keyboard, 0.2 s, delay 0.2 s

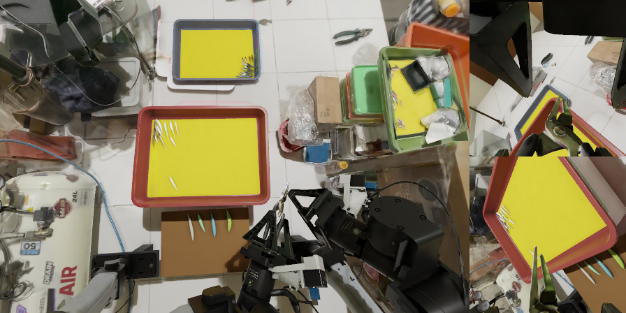R 153 445 -24, -54 73 42, 51 68 -53, 71. L 106 445 -60, 37 17 91, 60 70 -37, 57. Camera 912, 3 98 17, 100 -3 0

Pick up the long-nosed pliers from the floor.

R> d9 r4 w23 i4 q5 l5 z21 L> a12 f9 s4 k2 e4 j5 x3
